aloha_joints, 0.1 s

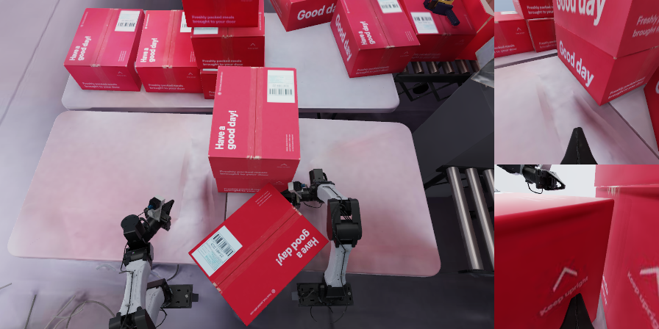R joints 0 126 74 -35 -85 -86, 374 -136 97, -1 100 -9, 100 0 -4, 0. L joints 14 57 23 12 42 14, 318 273 192, 83 -48 -28, -49 -87 1, 0. Camera -17 0 1248, 42 -1 -91, -1 -100 1
[0.246, 1.001, 0.406, 0.211, 0.731, 0.243, 0.00, 0.008, 2.208, 1.284, -0.619, -1.479, -1.507, 0.00]

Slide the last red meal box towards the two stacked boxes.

[0.351, 0.996, 0.418, 0.058, 0.898, 0.412, 0.00, 0.029, 2.187, 1.251, -0.618, -1.481, -1.498, 0.00]
